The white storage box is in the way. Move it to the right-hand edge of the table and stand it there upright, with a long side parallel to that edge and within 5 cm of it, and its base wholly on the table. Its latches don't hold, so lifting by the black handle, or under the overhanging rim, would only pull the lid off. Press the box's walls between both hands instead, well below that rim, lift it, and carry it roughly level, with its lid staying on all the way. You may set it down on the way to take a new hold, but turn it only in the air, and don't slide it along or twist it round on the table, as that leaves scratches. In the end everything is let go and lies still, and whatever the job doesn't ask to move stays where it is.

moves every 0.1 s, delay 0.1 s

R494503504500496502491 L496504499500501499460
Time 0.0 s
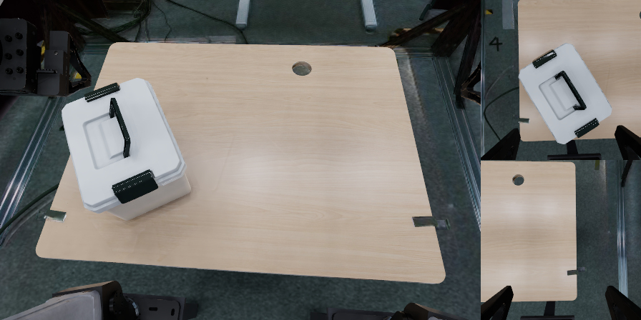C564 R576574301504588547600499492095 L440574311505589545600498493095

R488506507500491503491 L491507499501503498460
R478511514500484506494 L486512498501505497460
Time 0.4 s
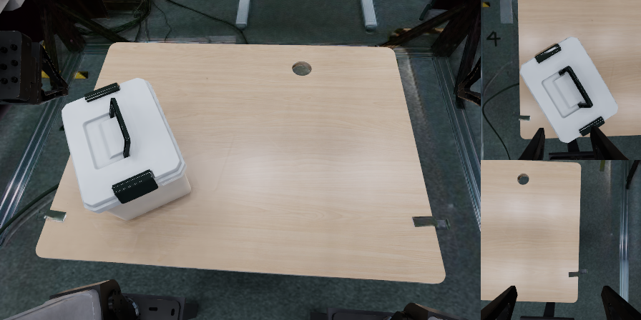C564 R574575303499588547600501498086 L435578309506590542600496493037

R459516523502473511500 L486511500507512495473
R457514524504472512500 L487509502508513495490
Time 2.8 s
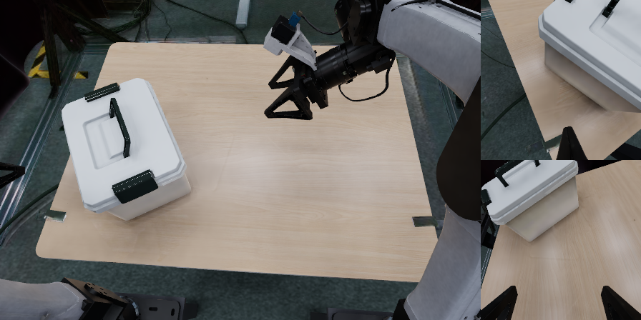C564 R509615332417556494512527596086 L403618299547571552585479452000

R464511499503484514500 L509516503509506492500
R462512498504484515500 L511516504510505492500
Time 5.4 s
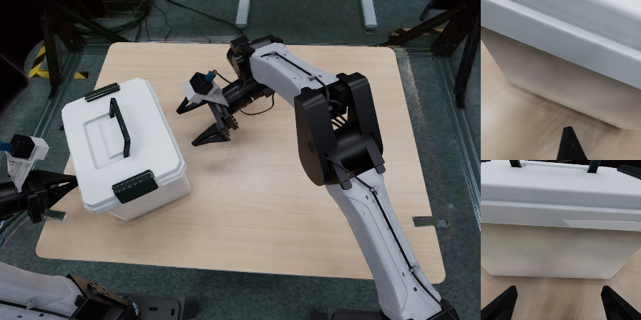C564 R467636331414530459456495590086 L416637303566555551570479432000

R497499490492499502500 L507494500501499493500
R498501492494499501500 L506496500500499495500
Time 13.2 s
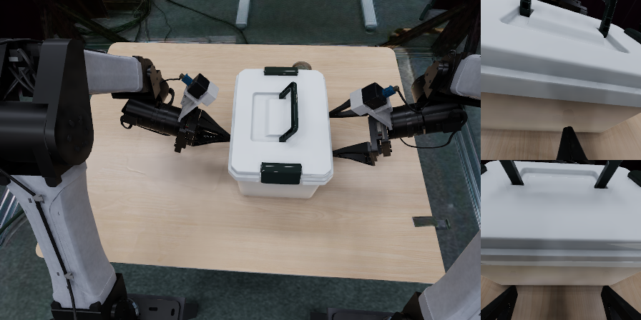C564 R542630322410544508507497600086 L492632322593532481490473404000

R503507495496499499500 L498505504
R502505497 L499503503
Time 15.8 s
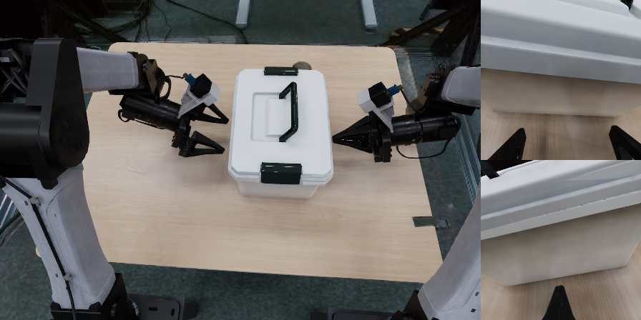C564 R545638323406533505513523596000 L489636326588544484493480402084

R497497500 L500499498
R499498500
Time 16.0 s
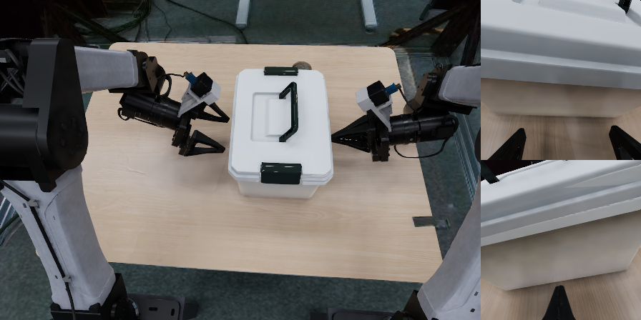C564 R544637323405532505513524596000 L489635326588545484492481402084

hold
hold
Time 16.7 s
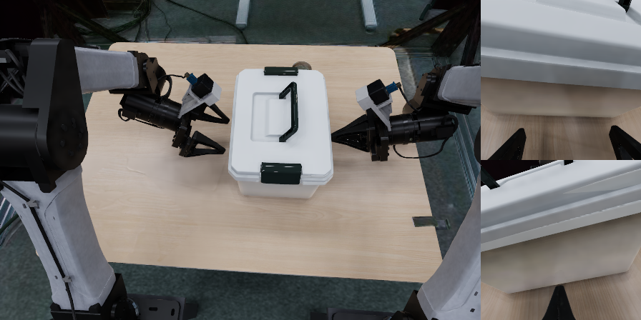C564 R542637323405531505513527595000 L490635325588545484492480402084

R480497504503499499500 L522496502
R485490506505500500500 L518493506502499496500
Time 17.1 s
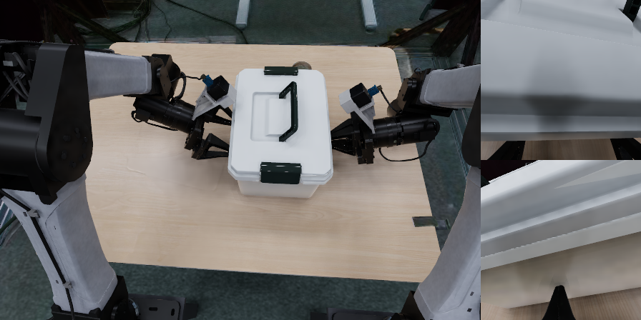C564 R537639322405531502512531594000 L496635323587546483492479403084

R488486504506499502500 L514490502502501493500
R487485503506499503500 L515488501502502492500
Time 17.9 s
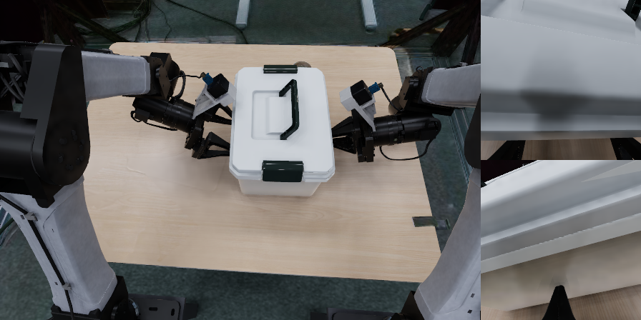C564 R537637323405531503513531594000 L496633323587546484494478403084

R491443500504502507500 L532443501504504486500
R501452497503505506500 L541452500504504486500
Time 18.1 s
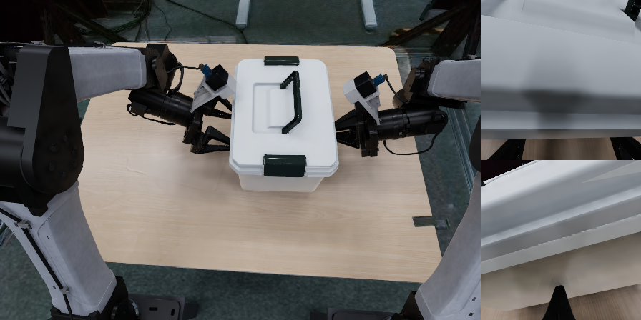C564 R537632323405531504514529595000 L496628324587546485495479402084

R508459496502507506500 L548459500504504486500
R518468495502510506500 L558466499505505486500
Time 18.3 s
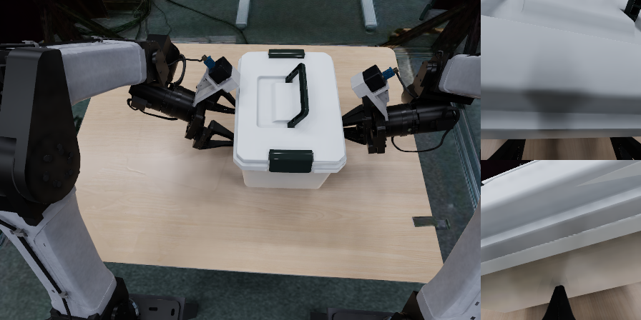C564 R540628324405531507517529594000 L499624324587546486495479402084

R523474493501512506500 L563471497505505486500
R515478492501509506500 L555475497505505486500
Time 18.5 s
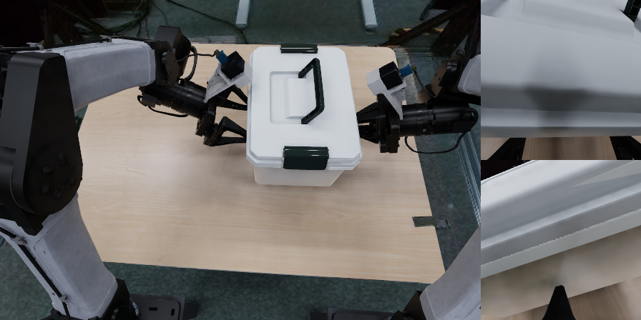C564 R546626323406531514523528593000 L505622324588546486495480402084

R516478493501509505500 L555477497505505487500
R518478493502509505500 L557478497506506488500
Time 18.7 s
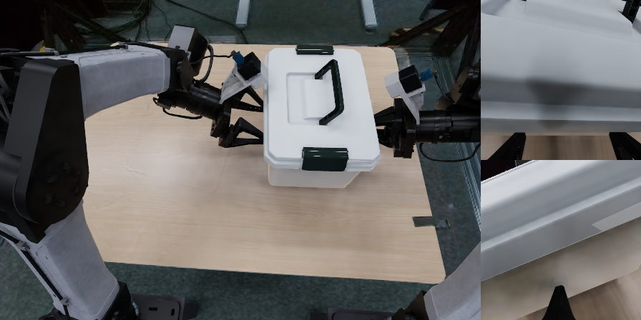C564 R552626323407531520529530591000 L511622323588545485495479402084

R512478493502507505500 L551478497507506488500
R515479493501508504500 L555477497508506488500
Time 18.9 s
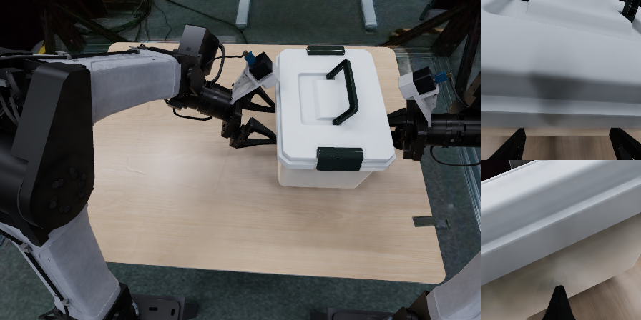C564 R558626322408531526535530589000 L517622323589544485495478403084

R518480493501509504500 L557478496508506488500
R513480493501508504500 L552478496509506489500
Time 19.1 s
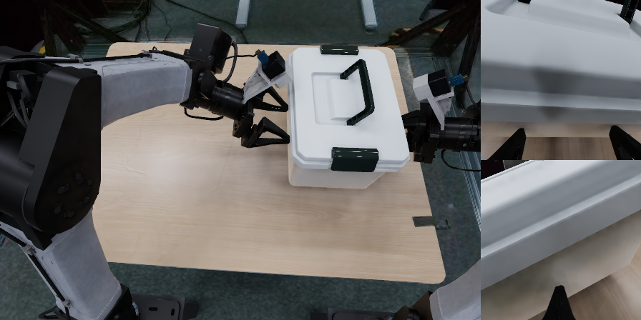C564 R562626322410531531540530587000 L522621323589543486495478403084

R517481493501509504500 L555480495509506489500
R520482495501509504500 L557482495508506489500
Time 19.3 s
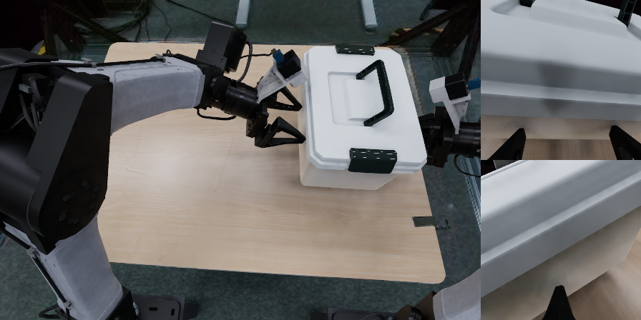C564 R568626321412530536545530584000 L527620322589542486495479402084

R514481496501507503500 L552484496508506490500
R519482496501509503500 L555486495507506490500
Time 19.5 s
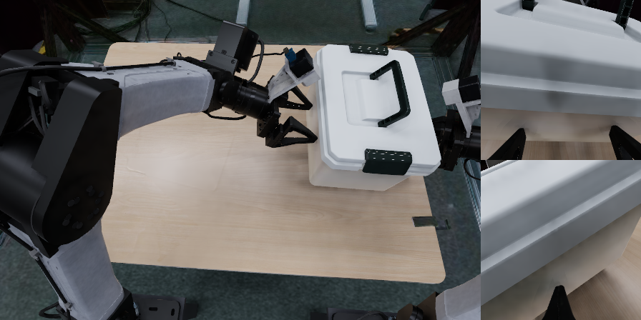C564 R573626320414530541550531581000 L533619322590542487495480402084

R522482497501510503500 L559485494507506490500
R517482498501508503500 L554484496508506490500
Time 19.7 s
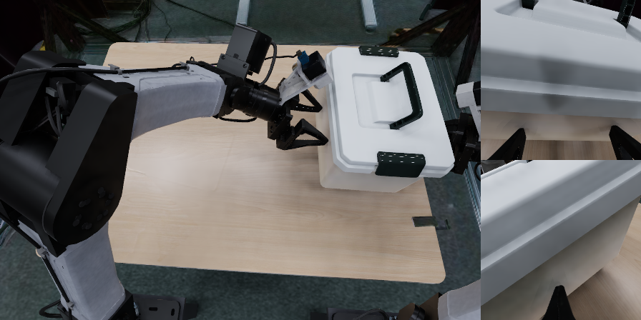C564 R578626319417530546554531578000 L537620321590542486494479402084

R517483499501508503500 L554482496509506490500
R516485500501508503500 L552480496510506489500
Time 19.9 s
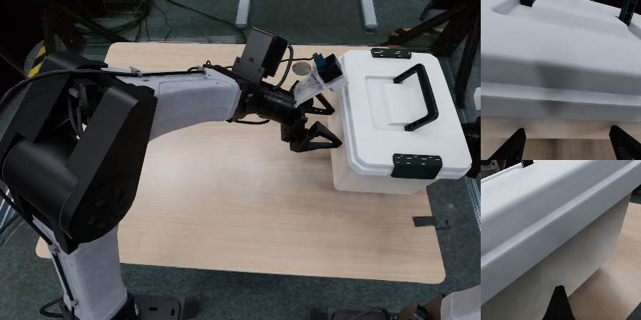C564 R584626319420531551559531575000 L543621320589542485494479403084

R512490500501507503500 L549483496510506488500
R509495500501506503500 L545487495511506488500
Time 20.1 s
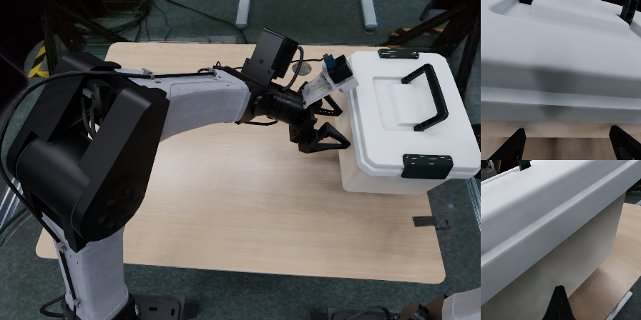C564 R588626318422531555563530572000 L547622319589542485494478403084

R499503502501502503500 L535494498510506488500
R491511502501500504500 L529499500511507488500
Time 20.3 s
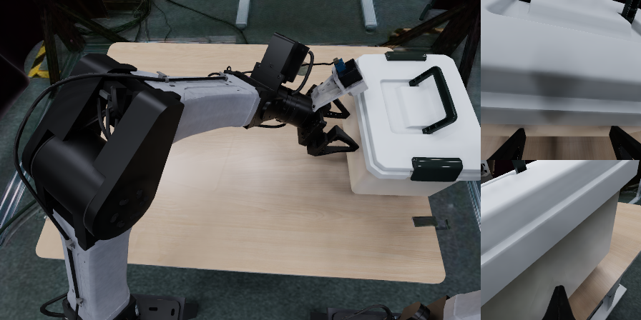C564 R591626318425531558566529570000 L550623319589542485494478403084

R489516502501499504500 L524501500510506488500
R488518500500499505500 L522502500510506489500
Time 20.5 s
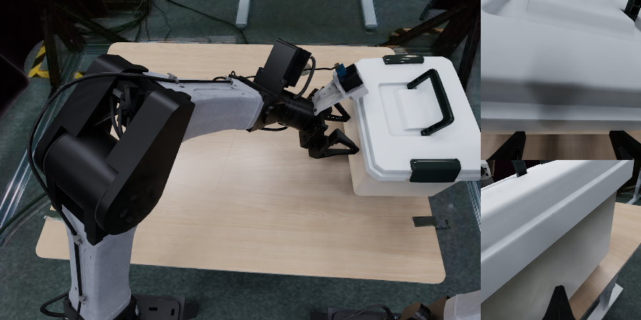C564 R592629318425531559566528569000 L551627319589543485494477403084

R490515500500499504500 L520501500510505489500
R492512500 L518502501509505490500
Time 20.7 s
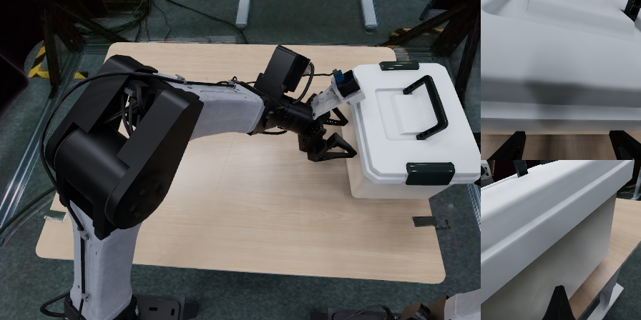C564 R592632318425531559566528569000 L551630319589543485495477403084

R493510500500499501500 L515504502508504492500
R495509499501499500500 L512507502506503494500
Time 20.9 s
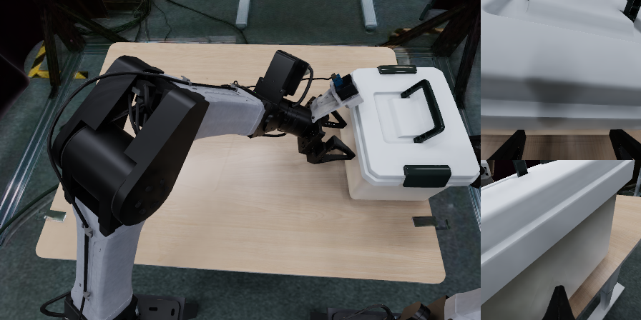C564 R592635318425531559566529569000 L551632319589543485495476403084

R502503499502500499500 L505504503506502495500
R507501499 L500502504505501495500
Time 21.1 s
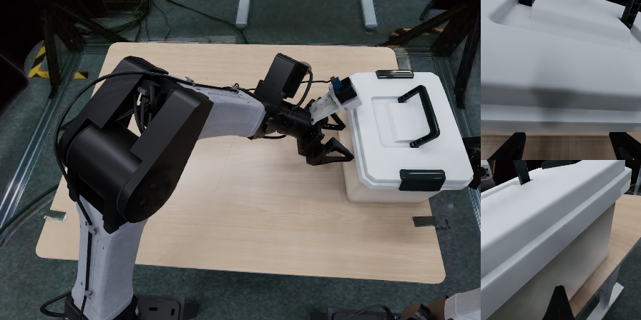C564 R592636319425531559566528569000 L551634319589543485495476403084

R511500499502500498500 L496503505504501496500
R513499499503500497500 L494502506503501497500
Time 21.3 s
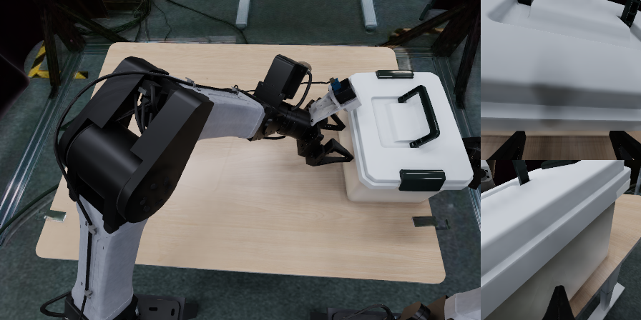C564 R592636319425530559566529569000 L551635319589543485495477403084

R513497499503500496500 L494498505504501497500
R514496498502500497500 L492496506504501497500
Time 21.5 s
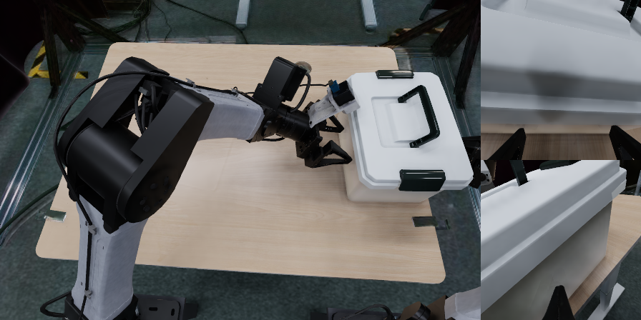C564 R593636319425530559566528570000 L550635319589543485495477403084

R513497497502500497500 L491494505504501497500
R512498497 L492489505504502496500
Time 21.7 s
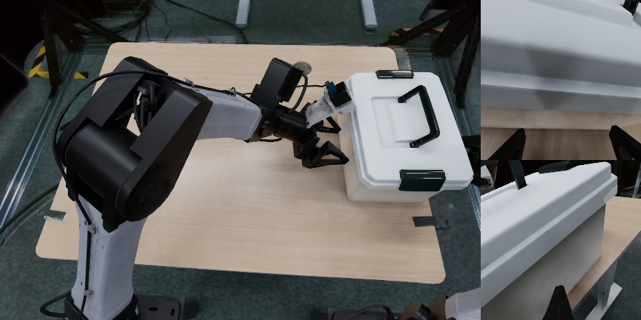C564 R595635319425530559566527570000 L549636319589544485495476403084

R511498496 L492486505505502495500
R510499497 L495486505505502495500
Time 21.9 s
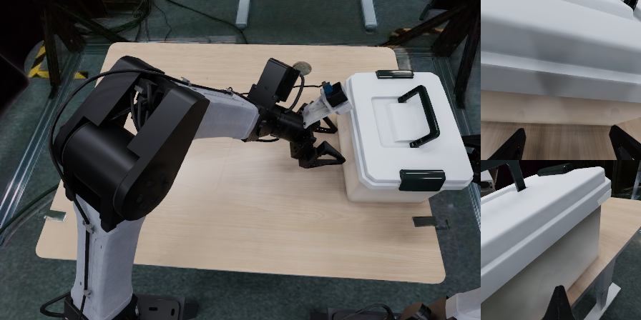C564 R596634319425530560566527570000 L547636319589544485496476403084

R508500496 L497488504505502496500
R505501496 L499490504504502496500
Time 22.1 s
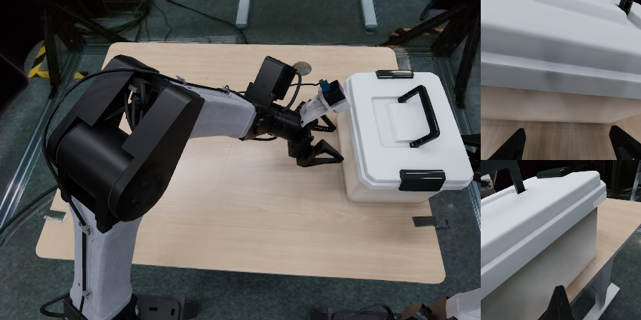C564 R597633319425529560566527570000 L547635319589544485495476403084

R505502496500499497500 L500491504504502496500
R505503497500499497500 L500490504504502496500
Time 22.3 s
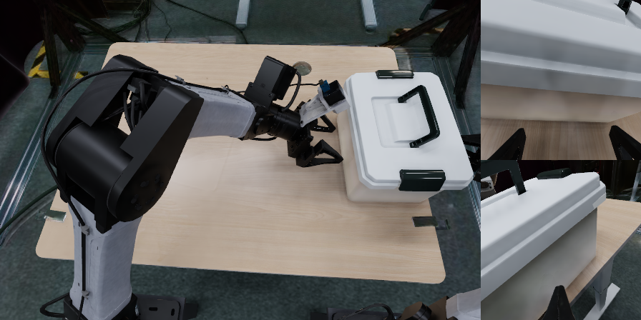C564 R597633319425529560566527570000 L546635319589544485495476403084

R505503497500499497500 L501490505505501495500
R504503497500499497500 L501490505504501496500
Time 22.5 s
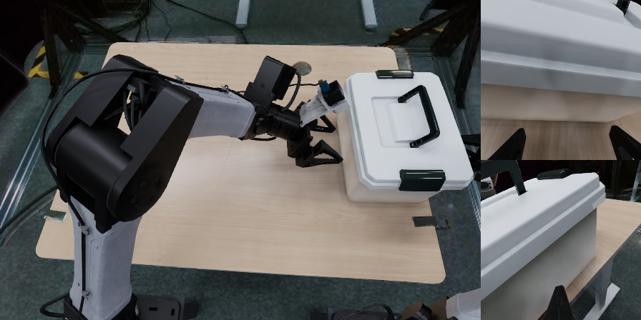C564 R598633319425529560566527570000 L546635319589544484495476403084

R502503497 L502492504504501496500
R501502499 L501494503503501497500
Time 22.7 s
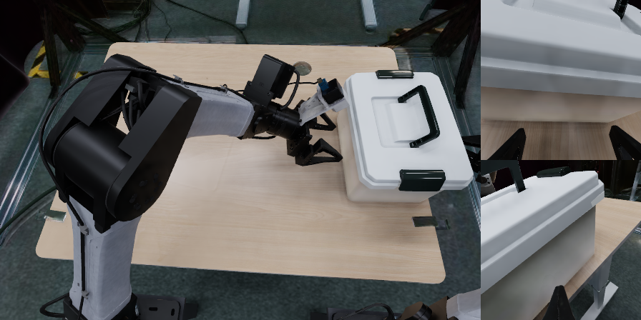C564 R598633319426530560566526570000 L546634319589542485494478403084

L501497502
L501498502
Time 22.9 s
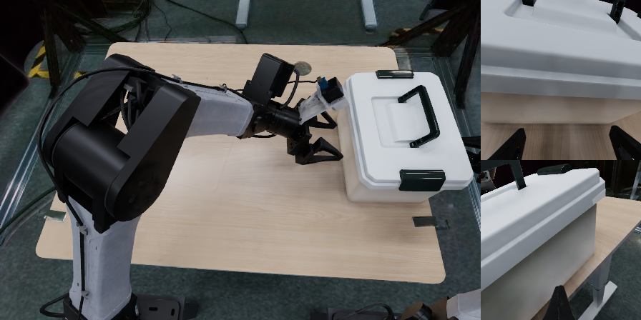C564 R598634318426531559566525570000 L546633320590541485493479402084

hold
hold
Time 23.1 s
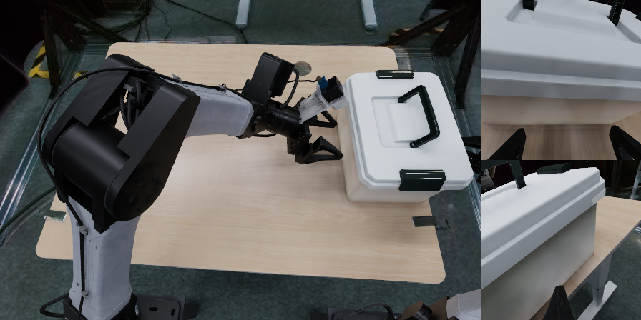C564 R598634318425531559566525570000 L546633320590541485493480402084

hold
R510496500500502499540 L492497501500499500510
R521493500500504498540 L485494501500499500510
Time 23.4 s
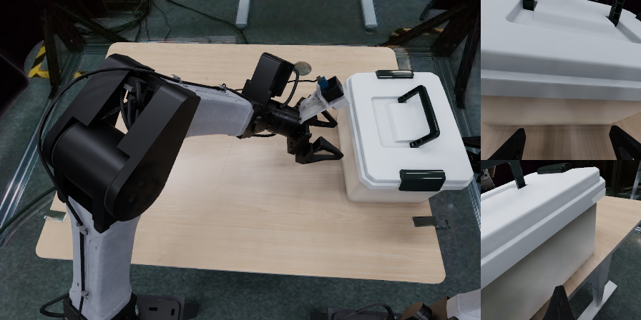C564 R599634318426531559566525570007 L546633320590541485493480402086

R533486500501507498540 L477487501499498499506
R535484499500508498540 L475484499
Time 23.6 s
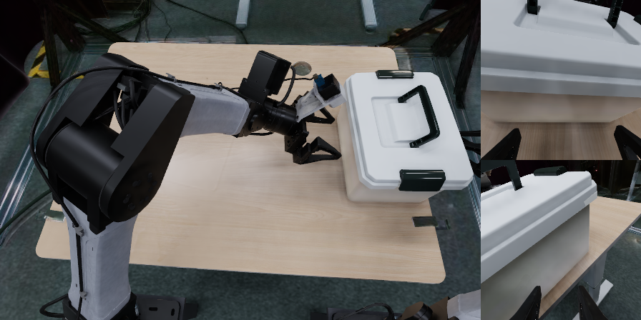C564 R602633319427532561568523569042 L544631321591540486494481402093

R530484498499507499540 L477486497497499500500
R517489498498504501531 L485494494497500500500
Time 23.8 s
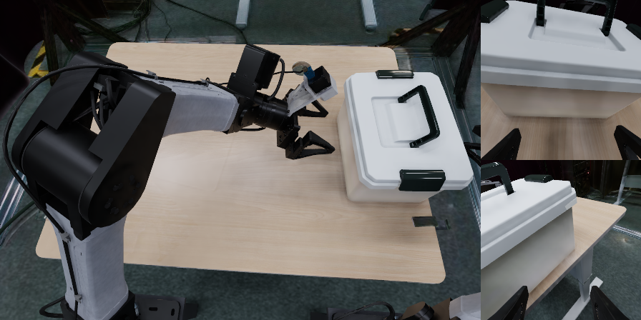C564 R609630319431533565572519567073 L540627322592538489495483402093

R522484498498505501514 L481493492496500500500
R531479498498507501506 L475489492495499500500
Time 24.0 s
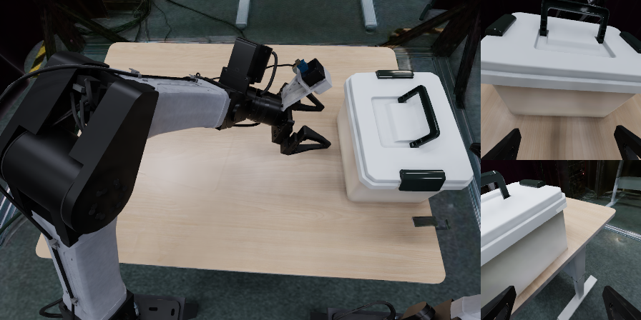C564 R613628319433534566574518565091 L538624323592537489495484401093

R526482498498506501500 L479490494496499501500
R514488497498504502500 L487494495497499501500
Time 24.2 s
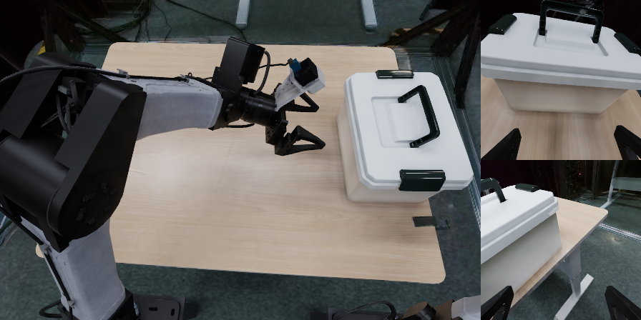C564 R618625319436535569576516563094 L534622322593537490496483402093

R500497498497502504500 L496504492496501502500
R496501500497500504500 L498511492494501502500
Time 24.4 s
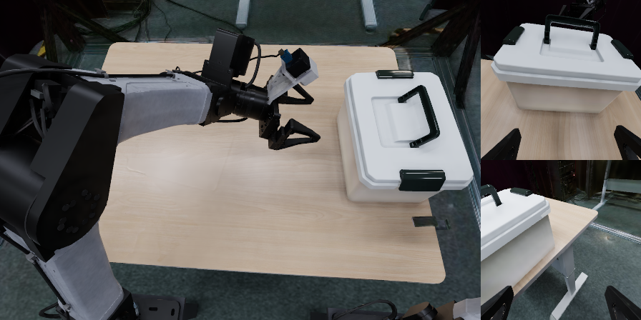C564 R621623318438535570578516561094 L532618323593536492497485401093

R496501500498500503500 L499512492494501502500
R496501500498500503500 L500512492495501502500
